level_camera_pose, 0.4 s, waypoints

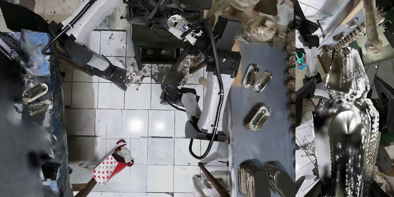R 181 571 298, -31 67 67, 55 -45 70, 67. L 105 523 324, 80 49 -34, 57 -45 69, 92. Camera 860, 3 100 6, 100 -3 0
R545643324469567567555455570067 L526631331580549466557455569092

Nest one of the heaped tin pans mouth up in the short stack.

R545643324469567567555455570026 L531634329581549466556456570092
